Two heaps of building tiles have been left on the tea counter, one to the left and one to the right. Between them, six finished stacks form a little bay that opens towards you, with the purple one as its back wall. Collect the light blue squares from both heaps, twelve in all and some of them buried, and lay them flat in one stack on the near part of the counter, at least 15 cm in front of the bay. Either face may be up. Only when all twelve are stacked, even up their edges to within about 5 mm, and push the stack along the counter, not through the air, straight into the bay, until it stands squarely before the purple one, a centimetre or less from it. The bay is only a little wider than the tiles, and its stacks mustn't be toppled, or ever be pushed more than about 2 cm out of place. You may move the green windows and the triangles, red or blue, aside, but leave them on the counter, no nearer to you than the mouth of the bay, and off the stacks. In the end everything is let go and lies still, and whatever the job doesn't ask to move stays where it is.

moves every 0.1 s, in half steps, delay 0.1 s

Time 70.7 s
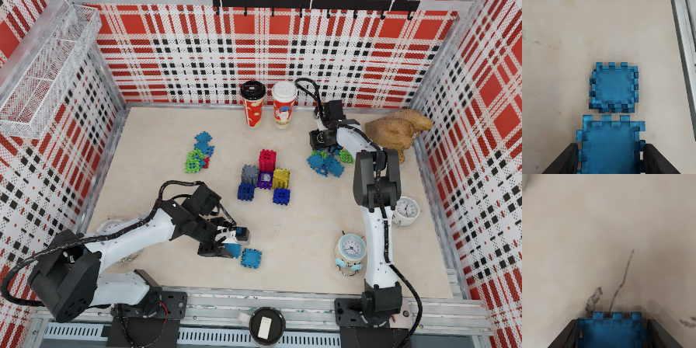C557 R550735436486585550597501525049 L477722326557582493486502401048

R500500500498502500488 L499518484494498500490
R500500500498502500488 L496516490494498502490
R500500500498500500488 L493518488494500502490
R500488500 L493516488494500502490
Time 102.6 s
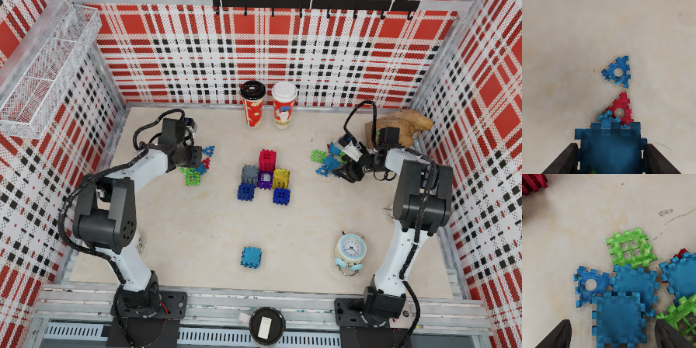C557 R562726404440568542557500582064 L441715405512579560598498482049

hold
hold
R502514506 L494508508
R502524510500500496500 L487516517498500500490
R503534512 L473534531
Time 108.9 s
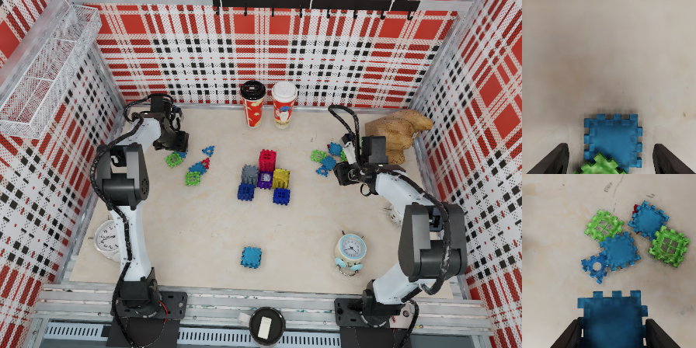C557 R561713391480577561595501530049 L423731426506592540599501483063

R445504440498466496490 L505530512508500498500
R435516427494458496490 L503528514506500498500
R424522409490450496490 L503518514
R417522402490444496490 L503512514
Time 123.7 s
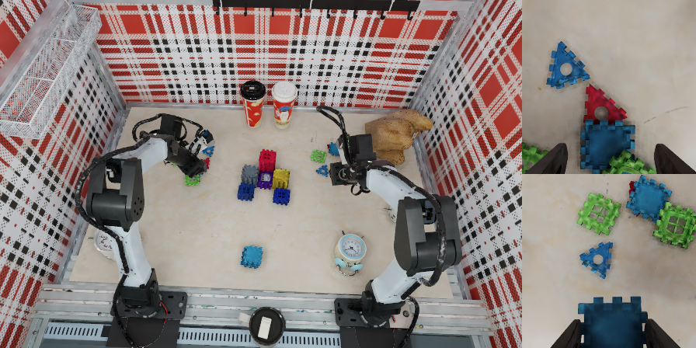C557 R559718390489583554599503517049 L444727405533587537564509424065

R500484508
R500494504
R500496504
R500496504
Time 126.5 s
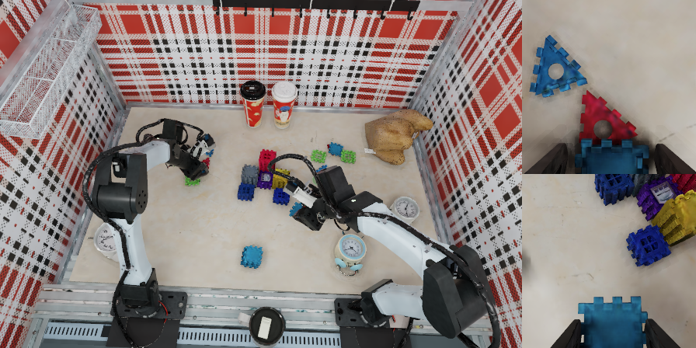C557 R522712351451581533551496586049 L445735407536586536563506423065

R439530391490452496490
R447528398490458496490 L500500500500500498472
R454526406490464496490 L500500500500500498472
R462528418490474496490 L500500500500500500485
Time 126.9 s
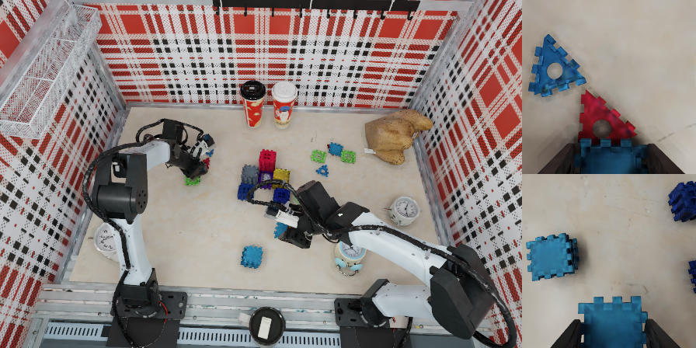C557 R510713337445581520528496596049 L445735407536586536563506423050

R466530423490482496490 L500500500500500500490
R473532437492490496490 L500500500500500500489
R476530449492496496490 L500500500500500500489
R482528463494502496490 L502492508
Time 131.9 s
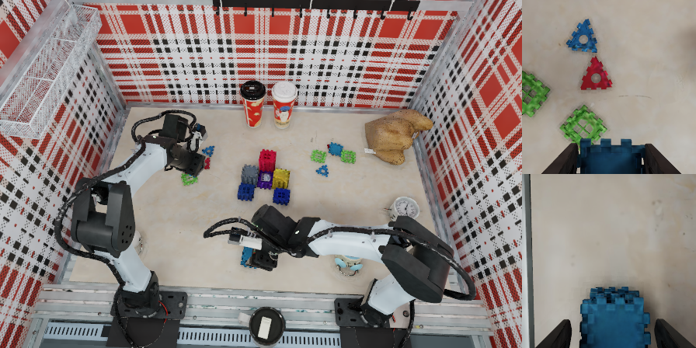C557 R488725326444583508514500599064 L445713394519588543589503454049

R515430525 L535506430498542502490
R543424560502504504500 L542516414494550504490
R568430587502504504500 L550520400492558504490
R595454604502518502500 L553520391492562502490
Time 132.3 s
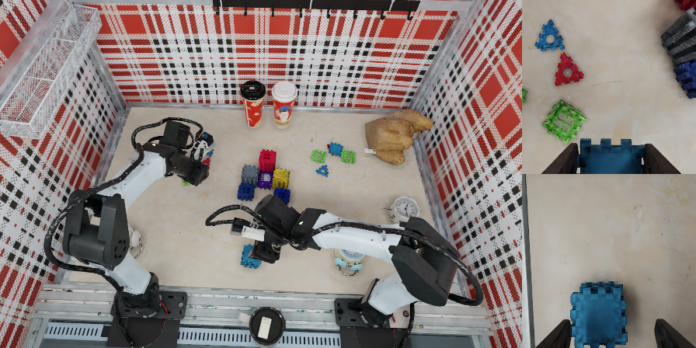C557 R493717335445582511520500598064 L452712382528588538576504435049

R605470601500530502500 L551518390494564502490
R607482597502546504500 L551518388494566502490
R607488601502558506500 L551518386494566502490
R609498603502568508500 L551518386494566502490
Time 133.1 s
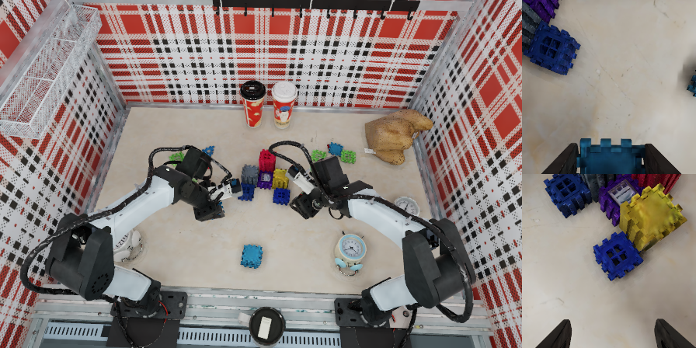C557 R527717368458581541572502570064 L468714353542590515524505403049

R618506629506580506500 L537520394492552502490
R616494637510576506500 L530522403492542502490
R617484643514576505500 L526520413494534502490
R616484641514574505500 L521520423494522502490
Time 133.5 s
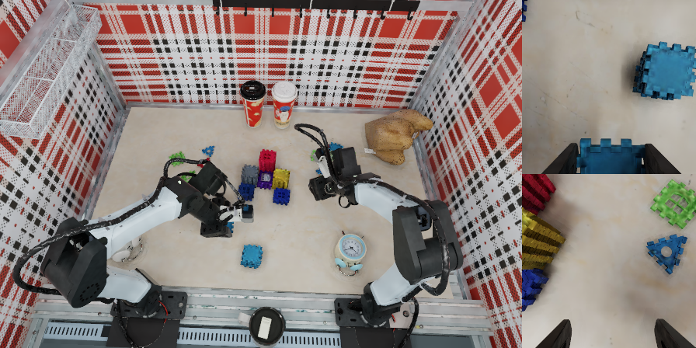C557 R545722385476582553593504536064 L475715338543590502497504400049

R618488637512572503500 L519520429494516502490
R610492619510560504500 L515520441494508502490
R601496606510550502500 L516520453
R586500586508536502500 L512518465498498502490
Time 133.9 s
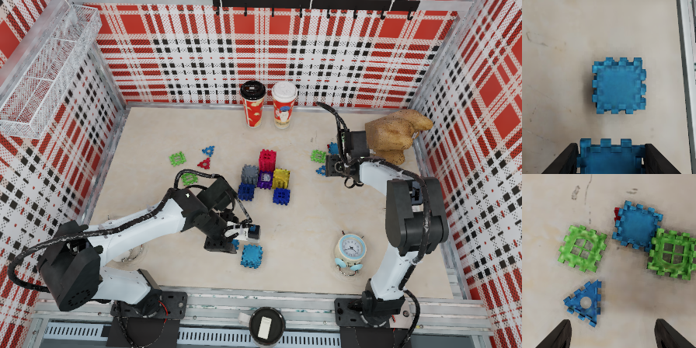C557 R562724404494580560600505504064 L479717327542590495485502401049

R578506581508528500500 L509518474
R561502563508518498500 L501514486
R548498552508512498500 L496512496500494502490
R532490535506508498500 L494510500500494502490
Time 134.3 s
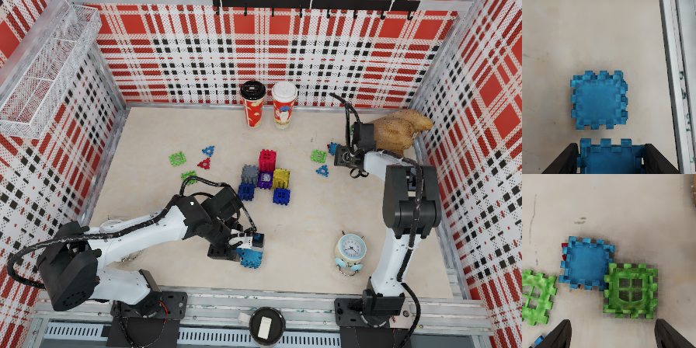C557 R572728414501580560599506491064 L482718323542590494483502401049

R521482527508506498500 L494510500
R515480519506504498500 L494512500
R515482517506504498500 L494512500
R515482515506504498500 L494510500
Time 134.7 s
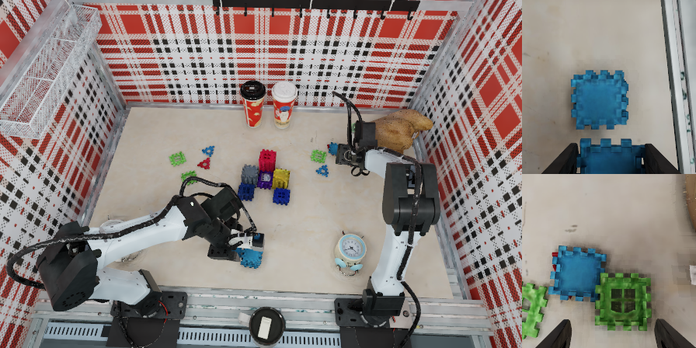C557 R573729416501579561599506489064 L481718323542591495484501401049

R515482515506504498500 L496506500
R513486513504504498500
R510492510
R506498504
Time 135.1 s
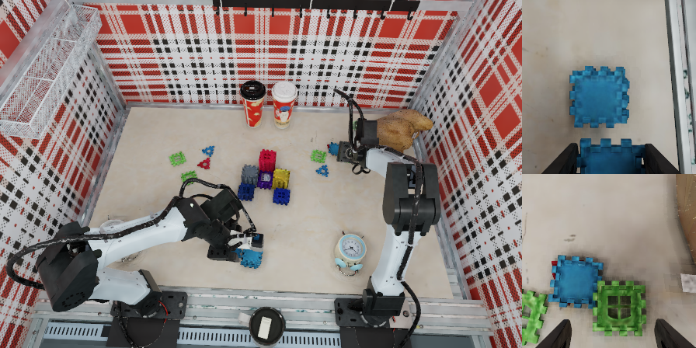C557 R575727418503578563599506488064 L481719323542591495486502401049

R502504498
R500504498
R500504498
hold
hold
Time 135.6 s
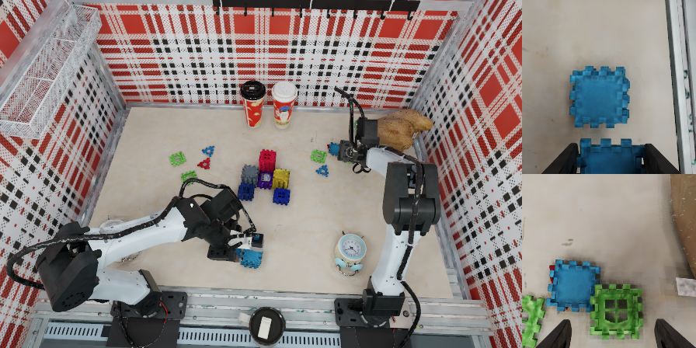C557 R575727418504578563599506488064 L481719323542591495486502401049

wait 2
R502512502 L512498499
R504524506502500502500 L526496501
R504536510 L558494505
R505538512 L587488514
R500534506 L585500518
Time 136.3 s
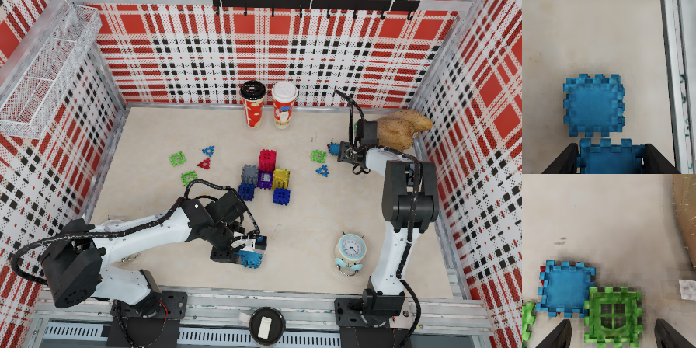C557 R576730419504578562599506487064 L484720322540591494484500401049

R496530504 L567516519504494496490
R496518500 L537528514502494498490
R496514498 L523530511
R496510494 L514522509
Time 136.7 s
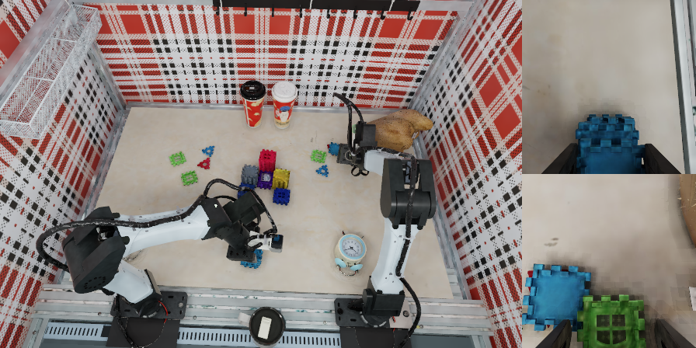C557 R577734420504577563599506487064 L493722324541591495485501401049

R496510494 L508516506
R496510492 L506510504500500500518
R496510492 L504510502500500502518
R496510492 L502510500500500502513
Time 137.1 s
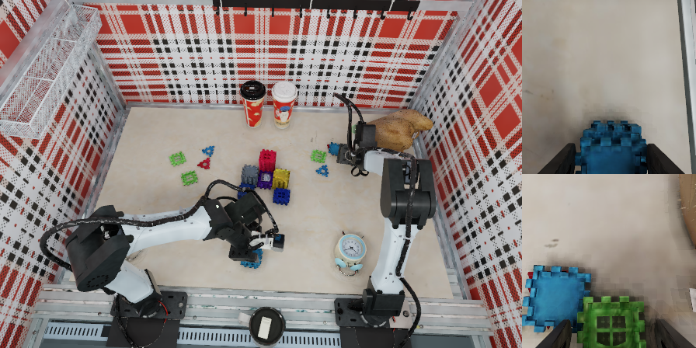C557 R577734420504577564599506487064 L494723324542590496486502401058

R498504496 L500510500
R498504496 L500506500
R498502496
R498502496
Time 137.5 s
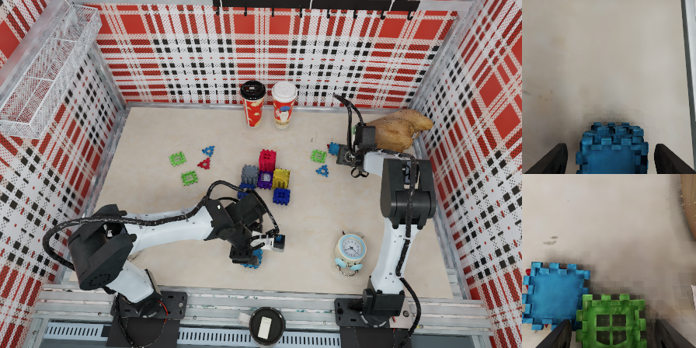C557 R577734420504577564599506487064 L494724325542591496486502401065

R498502496
R498502496 L500488498
R498502496 L500474498
R498502496 L493452514
R500502496 L487432533
R500502496498500500472 L471422573502494496500
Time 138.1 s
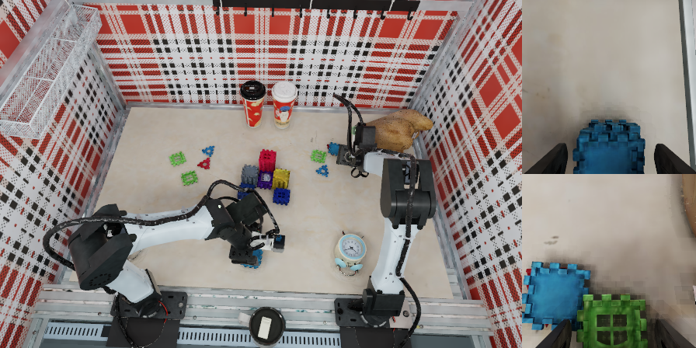C557 R576734420504577564599506487064 L494722325540591495486501401065

R500502496498500500472 L447428605502488496500
R502502498500500500485 L419442604502466494500
R502502498500500500488 L406454588502446492500
R504502498500500500488 L405460564502432490527
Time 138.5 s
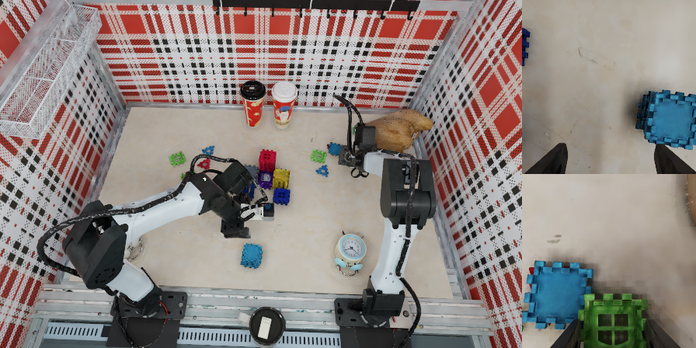C557 R576734420502577564599507488049 L486714343542591504502504400065

R504502498500502498488 L404466556503420488527
R504482498 L407472560505410488515
R504464500502502500490 L407476566507404488500
R502434502504500500490 L407476574509402488500
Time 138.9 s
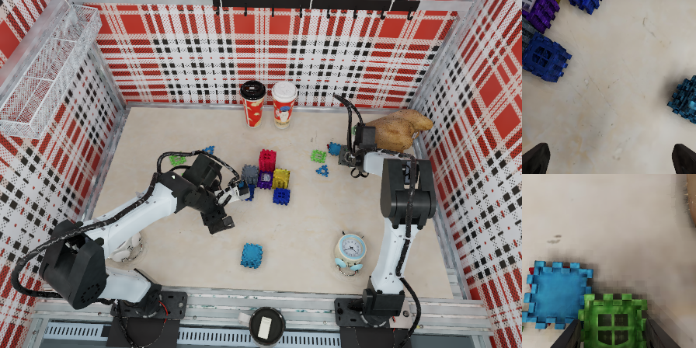C557 R576735420502577564599507488049 L471711351540589522541504409091

R502406506508500500490 L405476576511400487500
R501360512514500499490 L403478578513400487500
R499320522520498497490 L401480577513398487500
R482338501516496497490 L401482577513406487500
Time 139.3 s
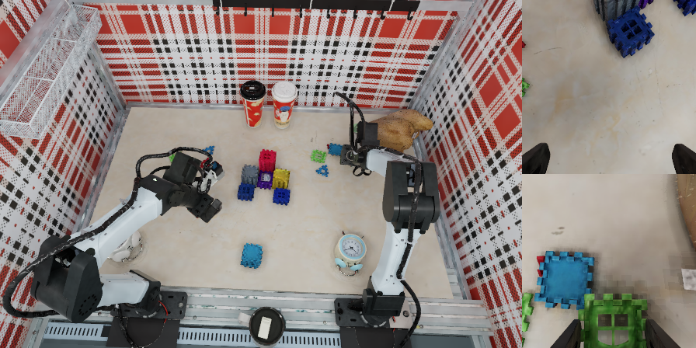C557 R576725417502579562599507487049 L455710363525587543583504444091

R465380472510494496490 L403482574516414489500
R462460456496494494490 L405484572514436491500
R462520456486494495490 L409490568510454496500
R477528475488498497490 L426492555508472498500
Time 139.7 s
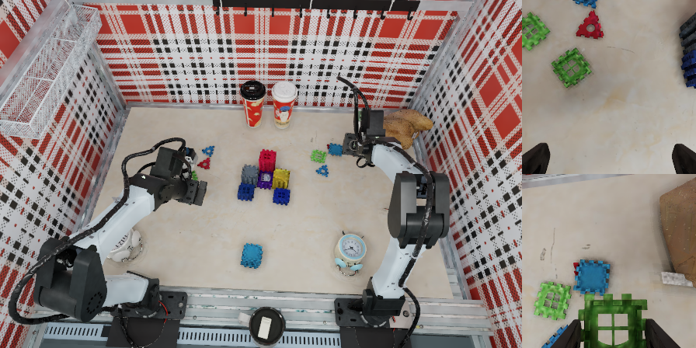C557 R572713413502577563599506490049 L442710371512585552597502475091

R492510492 L448484548510486498500
R496490508 L476472537512496497500
R497488512506500498490 L489468533512500497500
R497486512506500498490 L501468526512502499500
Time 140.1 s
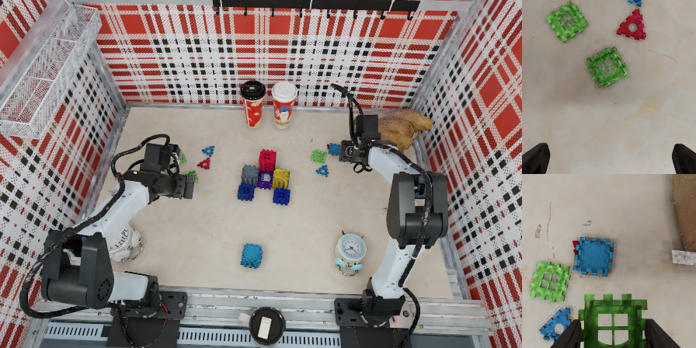C557 R571717410502581558599504490049 L433712375506585552599502486091

R497486514506500498490 L501470522510502500500
R495486512506500498490 L501472520510502500500
R495486514506500500490 L501472520510502500500
R497488512506500500490 L499476516508502500500
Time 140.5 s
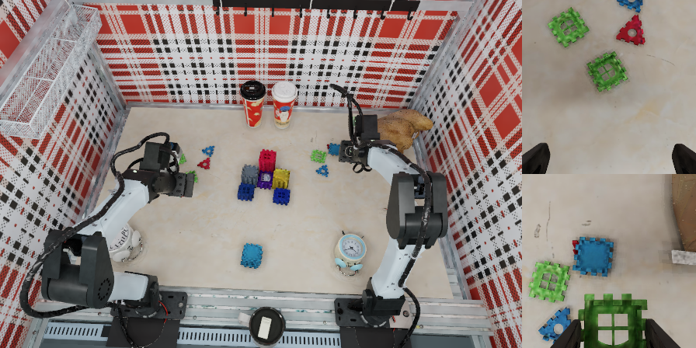C557 R571717410503581558599503490049 L433711377506584553599502486091

R501486512506500500490 L498486510506502500500
R501488512 L498492506
R500490510
R500494506
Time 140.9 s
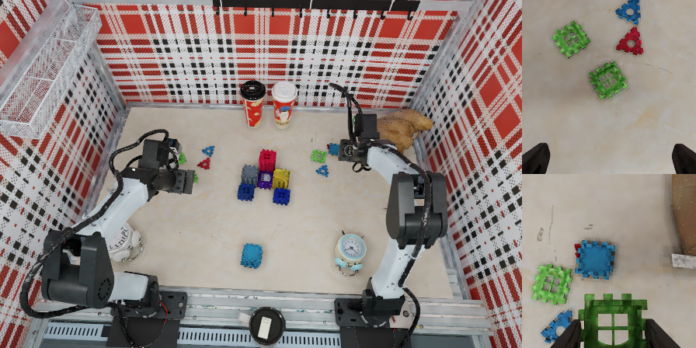C557 R571716411503580560599503491049 L433709378507583556599502485091

hold
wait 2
R502516498498500498490
R504530496496500498490
R508564494490500494490
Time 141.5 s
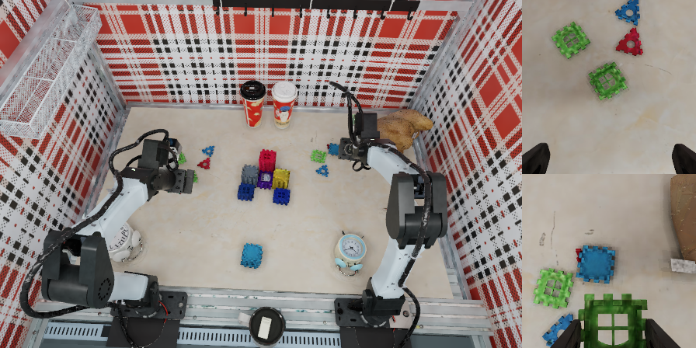C557 R571715412503579561599503490049 L433709379507583556599502485091

R511596487486500493490
R511608483486500493490
R511604479488500493490
R507572488494498494490
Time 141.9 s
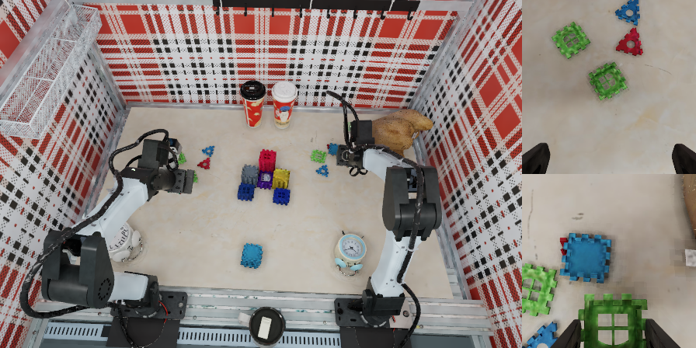C557 R572730411505583555599501489049 L433709379507583556599502485091

R506546494
R504526496
R504518492
R503518488498498498515
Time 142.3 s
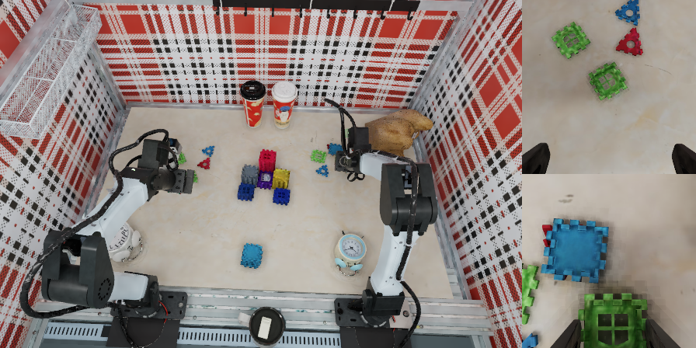C557 R572733411506582557599500489049 L433709379507583556599502485091

R503520484496498498515
R505522482494498498512
R505520484494498498500
R503516486494498498500
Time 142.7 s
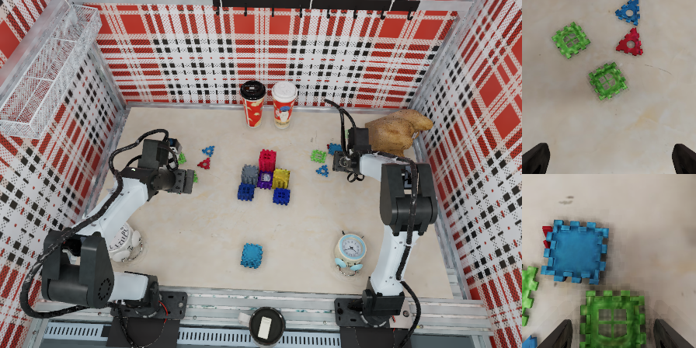C557 R572734411506582557599500489063 L433709379507583556599502485091

R502510490
R502508494
R502506496
R500492496
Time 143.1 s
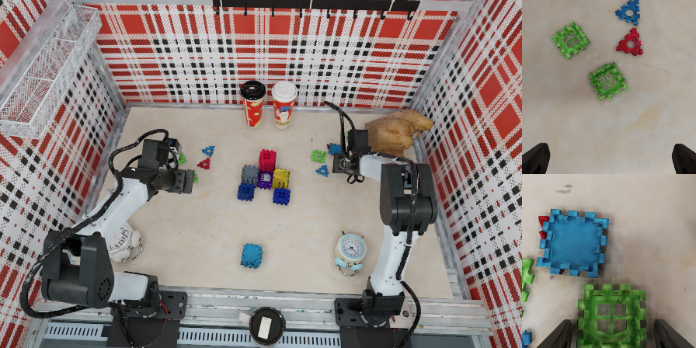C557 R572735410506583556600499490063 L433709379507583556599502485091

R500476498
R493454512500504500500
R487430529500506502500
R475432565504512504500
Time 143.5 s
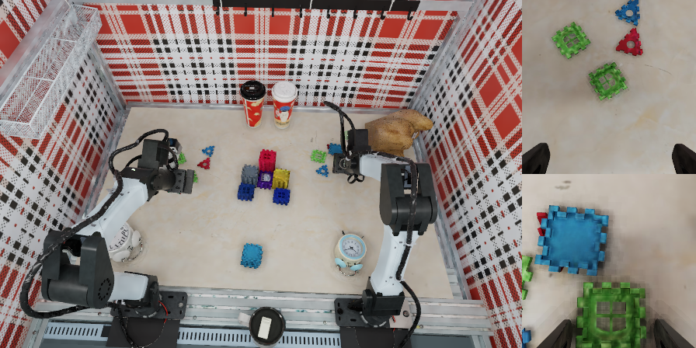C557 R572734410506584555600499490063 L433709379507583556599502485091

R462448590506518506500
R461484574502518506500
R472510543494518506500
R488510511492514504500
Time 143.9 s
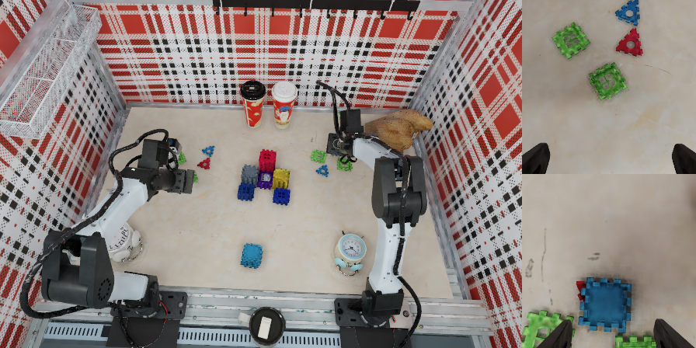C557 R566728424508581558599501486063 L433708379507583556599502485091

R498492506498512504500
R500482504502508502500
R498480508502506502500
R498480508502506502500
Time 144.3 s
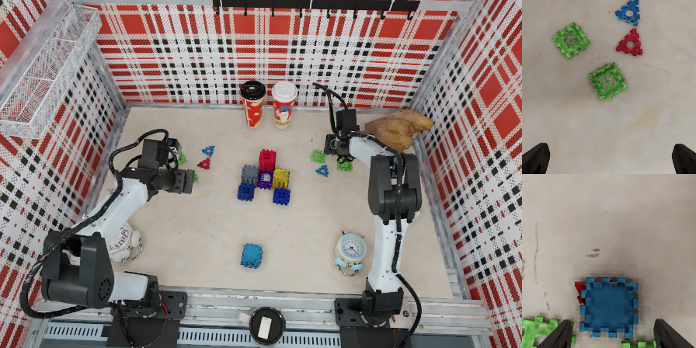C557 R566730424509583555598501483063 L433708379507583556599502485091

R496478508504506502500
R496484506
R496492502
R498492502
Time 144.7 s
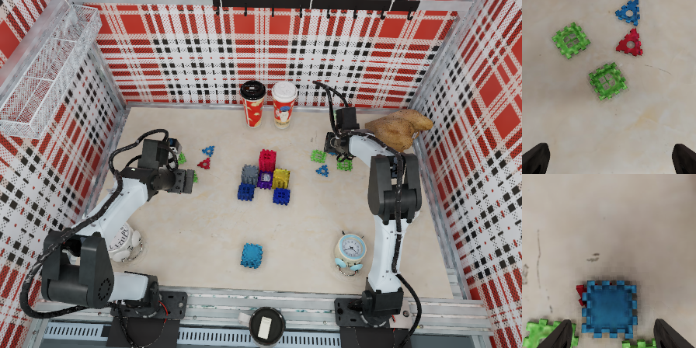C557 R566728425510582556598501480063 L433708379507583556599502485091

R500492502
R500492502
R500492502
R500494502
R500494502
R500494502
R500494502
R500494502
R500496502
R500496502
R500496502
R500496500
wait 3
R500508504
R500518510502500496500
R499530512
R499542514
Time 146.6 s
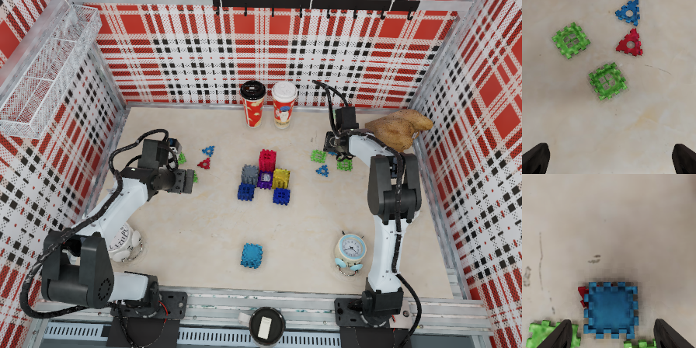C557 R566727426511582557598502480063 L433708379507583556599502485091

R498550510
R498560506498500496500
R500556500
R500550498
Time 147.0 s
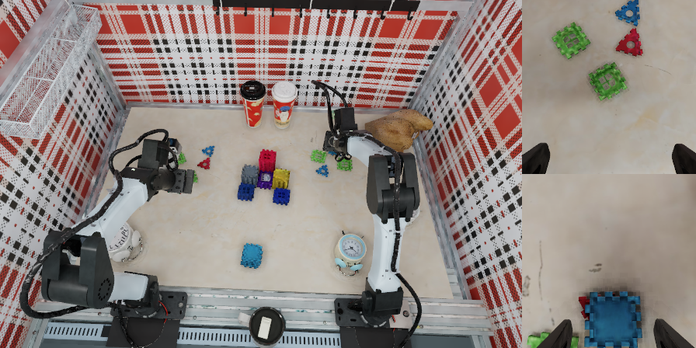C557 R566728428511580559598501479063 L433708379507583556599502485091

R500546492494498498500
R500548490492498498500
R499550488492498498500
R499550488490498496500
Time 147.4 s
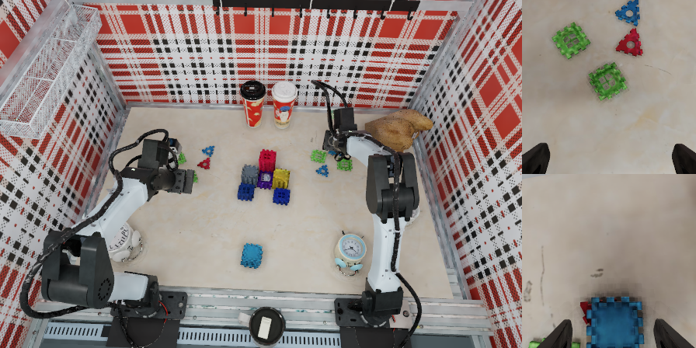C557 R566728429512579560598502479063 L433708379507583556599502485091

R499546488492498498500
R500530492494500498500
R500510496
R498496502
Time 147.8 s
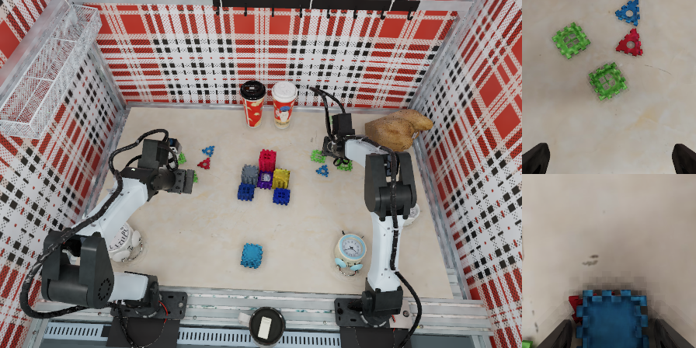C557 R566735427512581557598500480063 L433708379507583556599502485091

R500494504
R500494504
R500494502502500500473
R500494502500500500473
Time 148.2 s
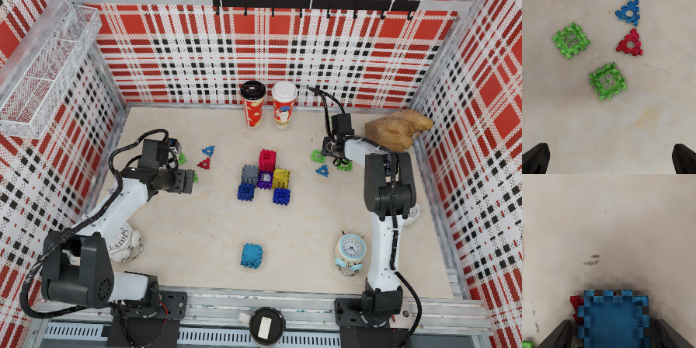C557 R566735427512581557598500480051 L433708379507583556599502485091

R500494502500500500486
R500496502500500500488
R500496502500500500488
R500496502500500500488
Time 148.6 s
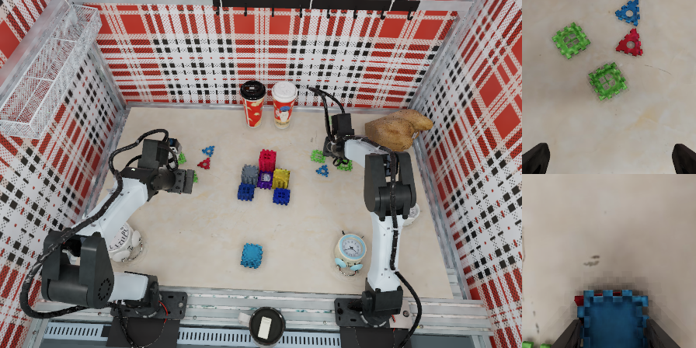C557 R566735427512581557598500480049 L433708379507583556599502485091

R500496502
R500496502
hold
hold
R502488498
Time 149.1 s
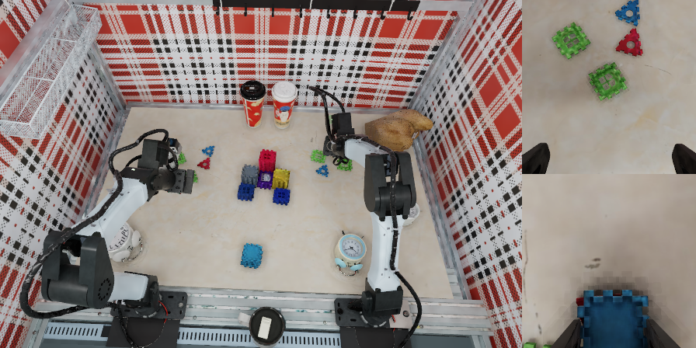C557 R566734427512581557598500480049 L433708379507583556599502485091

R500476500
R500452502504500500490
R500430504
R500378502510498502490
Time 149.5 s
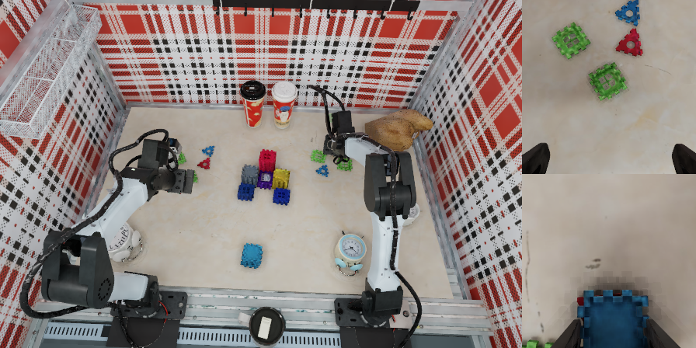C557 R566733427512582556598499480049 L433708379507583556599502485091

R500322506516498501490
R499332478516496501490
R498370448510494502490
R499470430492494500490
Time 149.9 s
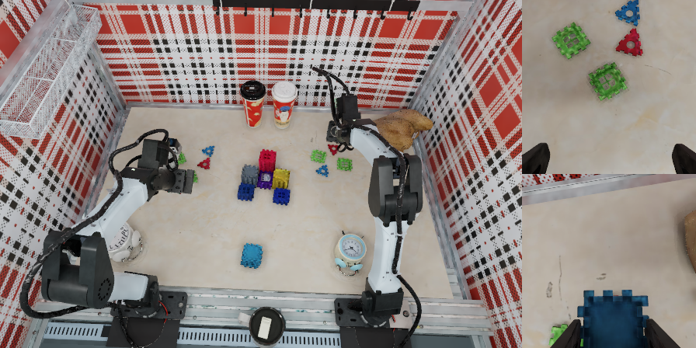C557 R566709427512577563598501480049 L433708379507583556599502485091

R497552432478494499490
R496570454478494499490
R495552470484494501490
R493526486494496502490
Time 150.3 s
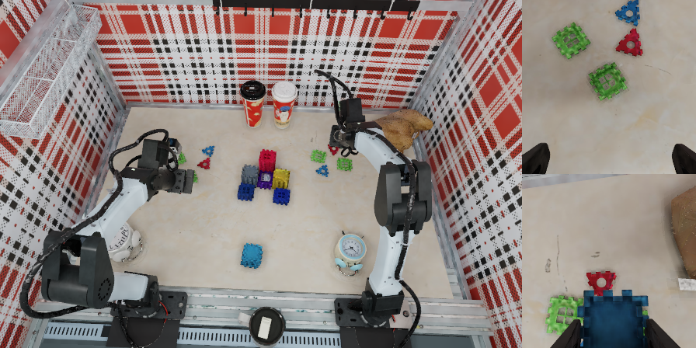C557 R566713420512581558598498482049 L433708379507583556599502485091

R494518490496496504490
R494518490496496504490
R494516492
R494512494
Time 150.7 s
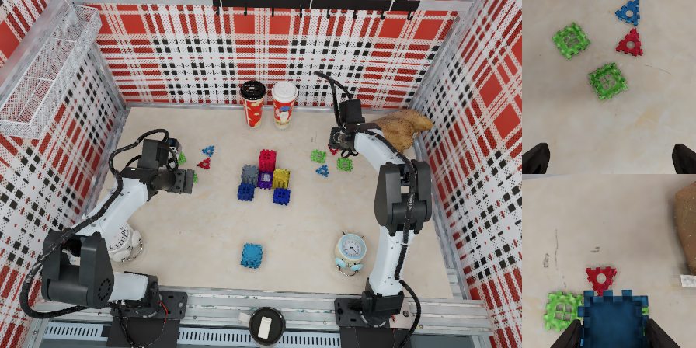C557 R566715419511582556599499483049 L433708379507583556599502485091

R496506498
hold
hold
R500496502
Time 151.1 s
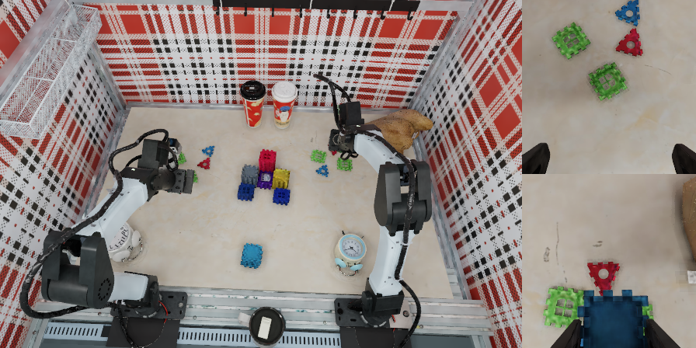C557 R565716418509582556599500484049 L433708379507583556599502485091

hold
hold
hold
R494472490506496500490
R487446479512488499490
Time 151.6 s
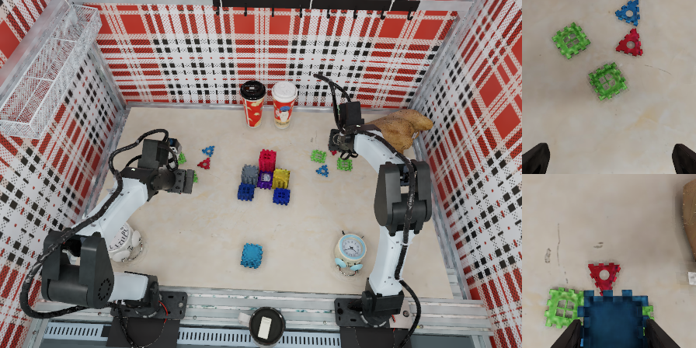C557 R565716419509582556599500484049 L433708379507583556599502485091

R466448448510470500490
R443446427512454499490
R419460402510436500490
R405476384506422500490
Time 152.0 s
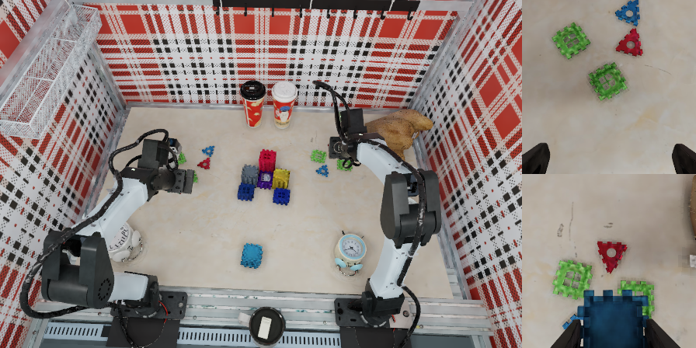C557 R561713408503582557600499497049 L433708379507583556599502485091

R398486374504416500490
R396484373504412500490
R394486371504412502490
R394492367502412502490
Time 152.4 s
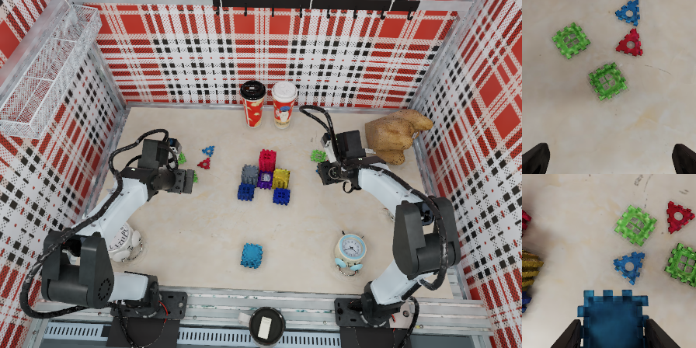C557 R547714387480583553593498537049 L433708379507583556599502485091

R395500359498414502490
R399506350494416500490
R403506346494420500490
R407504344494424500490
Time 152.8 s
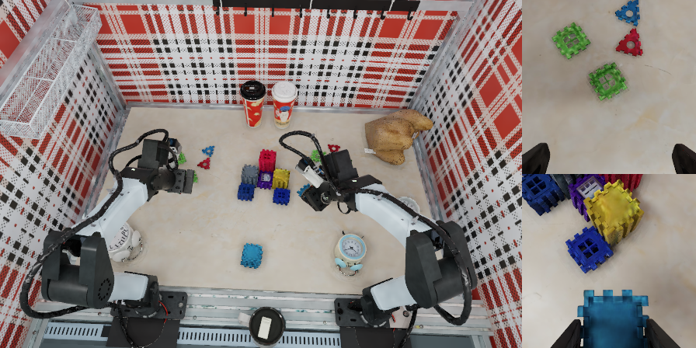C557 R530714366460582540569498573049 L433708379507583556599502485091

R411502344494428500490
R413502346494432500490
R426504359494442500490
R436506373492452500490
